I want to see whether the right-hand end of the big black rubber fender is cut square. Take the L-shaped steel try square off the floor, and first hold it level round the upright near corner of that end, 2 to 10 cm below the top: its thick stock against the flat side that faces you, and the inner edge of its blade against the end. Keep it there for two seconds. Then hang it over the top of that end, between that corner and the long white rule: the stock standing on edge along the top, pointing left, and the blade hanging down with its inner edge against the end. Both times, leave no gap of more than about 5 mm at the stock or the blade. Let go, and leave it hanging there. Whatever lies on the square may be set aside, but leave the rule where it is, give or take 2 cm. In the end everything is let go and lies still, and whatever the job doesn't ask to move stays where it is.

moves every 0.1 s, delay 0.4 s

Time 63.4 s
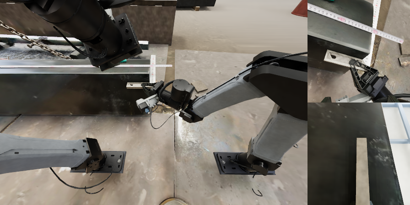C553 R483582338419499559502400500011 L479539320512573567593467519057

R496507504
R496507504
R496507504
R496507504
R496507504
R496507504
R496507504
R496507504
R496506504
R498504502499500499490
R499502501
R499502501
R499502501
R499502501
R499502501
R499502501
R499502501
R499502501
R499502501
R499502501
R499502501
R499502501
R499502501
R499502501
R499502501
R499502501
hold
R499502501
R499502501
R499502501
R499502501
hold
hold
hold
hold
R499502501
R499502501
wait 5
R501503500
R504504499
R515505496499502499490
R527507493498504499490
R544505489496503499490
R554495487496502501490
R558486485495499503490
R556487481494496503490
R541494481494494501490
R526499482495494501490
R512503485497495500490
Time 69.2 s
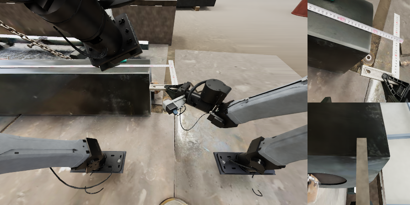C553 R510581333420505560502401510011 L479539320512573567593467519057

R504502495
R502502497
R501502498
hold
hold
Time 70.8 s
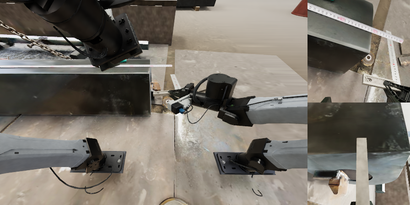C553 R514583328421528554494408540011 L479539320512573567593467519057

R491457510473499507490
R489463511471499506490
R489471513470499505490
R488475514470499505490
R487478516470498506490
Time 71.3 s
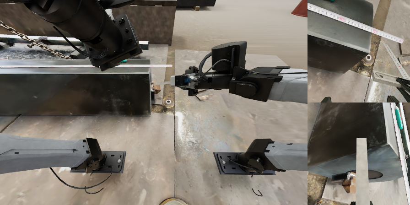C553 R516570331422545543500431572011 L479539320512573567593467519057

R486479517470498506490
R485481517470498506490
R483481517471498506490
R474487521475498506490
R465493524478498505490
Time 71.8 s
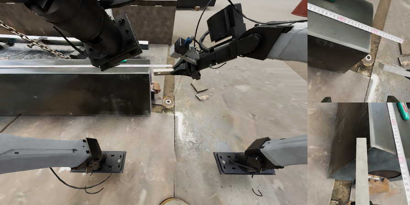C553 R515562336422558523503467594011 L479539320512573567593467519057

R458501526480498504490
R455506525481498504490
R462505516486498504490
R469503506489497503490
R480499499493497503490
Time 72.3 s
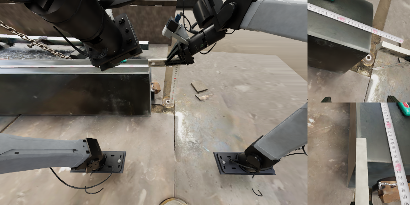C553 R508558346421561504506501600011 L479539320512573567593467519057

R485497497496496504490
R488499496497496503490
R489500496497496503490
R489502497497496502490
R489503496497496502490
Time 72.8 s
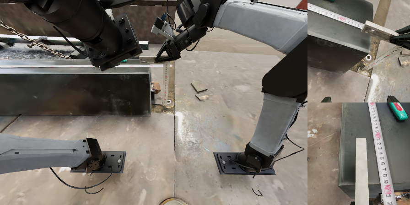C553 R500560354420560497508515599011 L479539320512573567593467519057

R491503496498497501490
R494501497
R497498499
hold
hold
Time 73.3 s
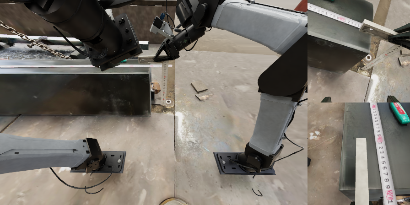C553 R498560354419558495505517598011 L479539320512573567593467519057

hold
hold
hold
hold
hold
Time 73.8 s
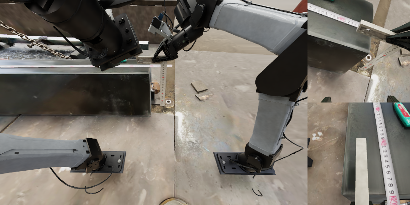C553 R497560353419558493504517598011 L479539320512573567593467519057

hold
R495503500
R490505500
R480510499500500501490
R475512500
R478514499
R483517500498502499490
R487516503499503499490
R491516502498503498490
R494518501497503497490
R495520501498502497490
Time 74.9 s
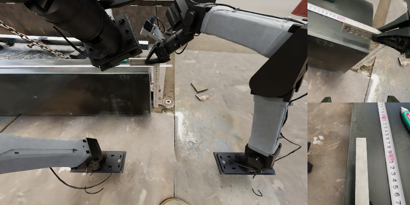C553 R488561352417555492501516599011 L479539320512573567593467519057

R495519500498502497490
R495519498
R496516497
R497516497
R497515496
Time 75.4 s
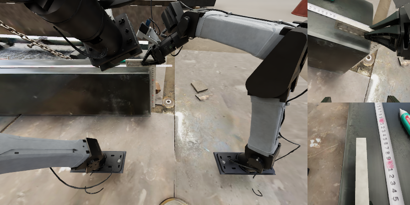C553 R484563353417555493503516599011 L479539320512573567593467519057

R497513496
R498510496
R498508495
R497508495
R498507495
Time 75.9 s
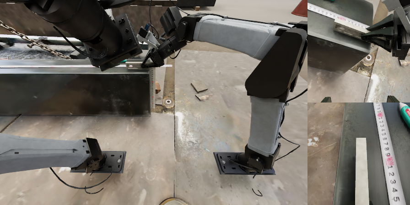C553 R484567353417556494504517598011 L479539320512573567593467519057

R498507495
R498505495
R498505495
R498505495
R498505495
R498505495
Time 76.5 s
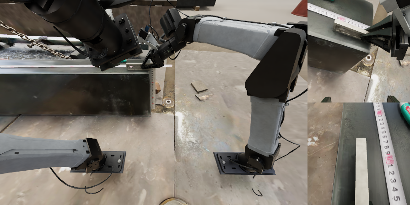C553 R484568353417556494504517598011 L479539320512573567593467519057

R498505495
R498505495
R498505495
R498505495
R498505495
R499503498500499500538
R500501500500500500538
R501501500499500500524
R504502503
R504502504
R504502505
R504503505
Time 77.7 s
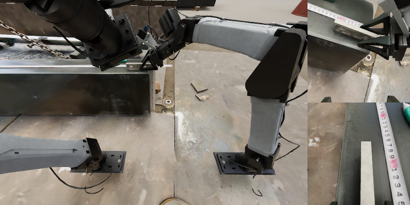C553 R483567352417555493503517599047 L479539320512573567593467519057

R504503505
R504503505
R504503505
R503503504
R502502503
R502502503
R502502503
R502502503
R502502502
R502502502
R501502501
R501502501
R501502500
hold
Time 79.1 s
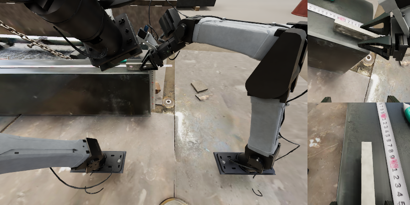C553 R483567352417555493503517598048 L479539320512573567593467519057

hold
R506498500
R512494501
R522485502
R529474502
R531457503505498503500
R531443503507498504500
R522437503510496507500
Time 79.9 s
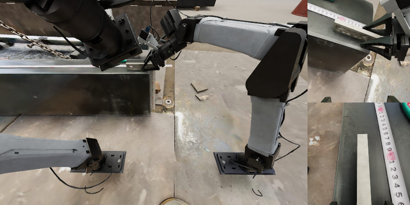C553 R486569353418557493505520598048 L479539320512573567593467519057

R514442502510495508500
R504462500508495507500
R498482500506495506500
R496495498503496504500
R496495498502496503500
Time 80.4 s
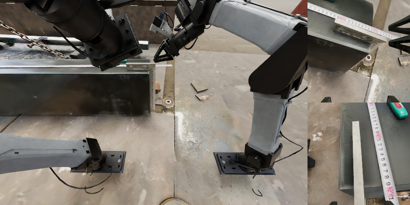C553 R499557355420560494509523597048 L479539320512573567593467519057

R497495497502497503500
R496494498502497503500
R497493497502497503500
R497494498502498503500
R498495499
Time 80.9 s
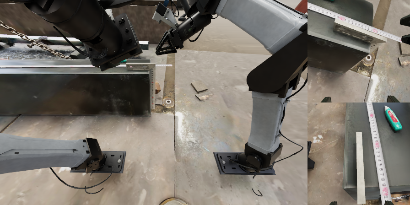C553 R501552355419558495507519598048 L479539320512573567593467519057

R499496499
R500498498
R500498498
R500498499
hold
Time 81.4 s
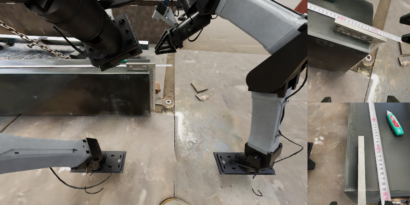C553 R500551355417556494504517598048 L479539320512573567593467519057

hold
R500499499
R501499499
hold
R501499499
R501498498
R501498499
R501497499
R501495499
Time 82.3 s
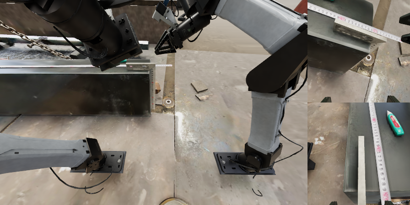C553 R500551355417555494504517598048 L479539320512573567593467519057

R500496499
R501496499
R500498500
hold
hold
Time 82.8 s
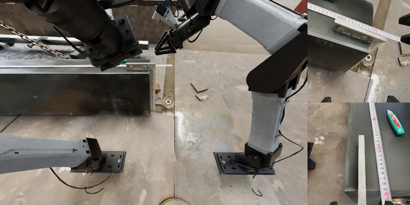C553 R500551355417556493504518598048 L479539320512573567593467519057

hold
hold
hold
hold
hold
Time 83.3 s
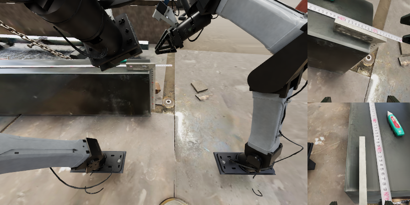C553 R500550355417555494504517598048 L479539320512573567593467519057

hold
hold
hold
hold
hold
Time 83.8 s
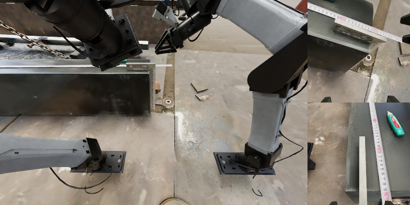C553 R500550355417555494504517598048 L479539320512573567593467519057

hold
hold
hold
hold
hold
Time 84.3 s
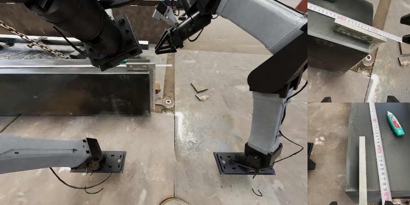C553 R500550355417555494504517598048 L479539320512573567593467519057

done
